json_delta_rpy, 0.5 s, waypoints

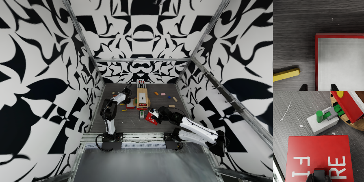R 154 -95 146, 29 53 -80, 87 -49 -1, 12. L 376 187 52, 23 -1 -97, -4 -100 0, 27. Camera -116 79 904, 62 -1 -78, -1 -100 1

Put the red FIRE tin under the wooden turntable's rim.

{"right": {"position": {"x": 2.9, "y": 120.9, "z": 27.6}, "rotation": {"roll": -1.4, "pitch": 1.5, "yaw": -18.6}, "grip": 0.00}, "left": {"position": {"x": -23.7, "y": 35.6, "z": 73.9}, "rotation": {"roll": 2.1, "pitch": -11.7, "yaw": 5.6}, "grip": 0.31}}
